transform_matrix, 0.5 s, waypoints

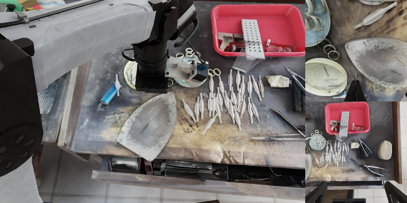R 271 -296 298, 46 0 -89, -1 -100 0, 95. L 313 35 58, -2 1 -100, -100 0 2, 3. Camera 54 0 551, 41 6 -91, 8 -100 -4
right matrix: 0.888 -0.012 0.460 0.271 -0.012 -1.000 -0.002 -0.296 0.460 -0.004 -0.888 0.298; gripper: 0.095
left matrix: 0.004 -1.000 -0.017 0.313 -1.000 -0.004 0.007 0.035 -0.007 0.017 -1.000 0.058; gripper: 0.003

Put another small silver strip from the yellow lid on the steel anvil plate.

right matrix: 0.888 -0.011 0.460 0.271 -0.012 -1.000 -0.002 -0.296 0.460 -0.003 -0.888 0.298
left matrix: 0.060 -0.998 0.002 0.267 -0.998 -0.060 -0.007 0.017 0.007 -0.001 -1.000 0.045; gripper: 0.000
